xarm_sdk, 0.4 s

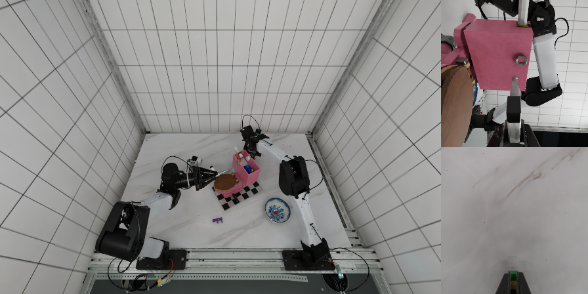R 548 -135 54, 50 -20 -84, -37 -93 0, 8. L 283 86 217, 22 -98 -1, 5 0 100, 18. Camera -119 57 882, 64 1 -76, 0 -100 0
right.set_servo_cartesian([548.3, -135.1, 54.5, 179.7, -32.5, -21.7])
right.set_gripper_position(75)
left.set_servo_cartesian([283.0, 85.5, 217.0, 90.8, 2.6, 12.7])
left.set_gripper_position(162)

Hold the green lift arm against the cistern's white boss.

right.set_servo_cartesian([515.7, -144.7, 129.6, 178.3, -32.8, -13.4])
right.set_gripper_position(0)
left.set_servo_cartesian([298.0, 69.1, 225.2, 89.8, 0.4, 13.4])
left.set_gripper_position(0)
